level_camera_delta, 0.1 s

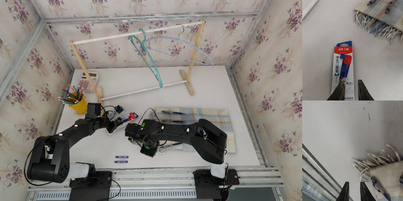R -15 861 255, 7 100 -3, 36 0 93, 18. L -188 850 415, 60 69 40, 55 0 -83, 20. Camera 923, -2 84 54, 100 2 0

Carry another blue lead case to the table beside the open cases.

R574488524504551505499 L505483459503525493505
